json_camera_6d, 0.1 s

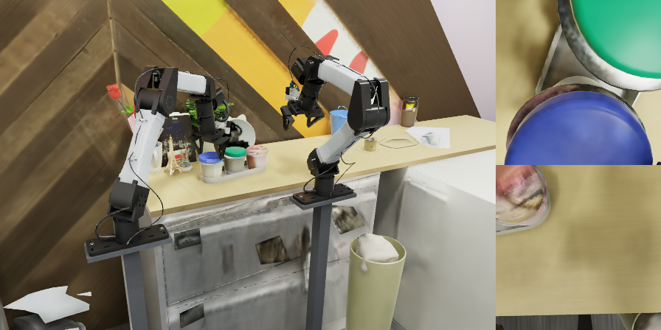R 171 -136 1374, -20 68 71, 90 -16 40, 91. L -129 -40 1387, 8 88 47, 83 20 -52, 91. Camera 555, 0 -93 -36
{"right": {"position": [0.171, -0.136, 1.374], "rotation": [-0.386, -0.716, 0.581, 0.902, -0.160, 0.402], "gripper": 0.091}, "left": {"position": [-0.129, -0.040, 1.387], "rotation": [0.548, -0.432, 0.716, 0.832, 0.196, -0.518], "gripper": 0.091}}

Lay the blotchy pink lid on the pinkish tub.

{"right": {"position": [0.171, -0.136, 1.374], "rotation": [-0.385, -0.717, 0.581, 0.902, -0.159, 0.402], "gripper": 0.092}, "left": {"position": [-0.128, -0.049, 1.386], "rotation": [0.547, -0.443, 0.710, 0.832, 0.198, -0.518], "gripper": 0.092}}
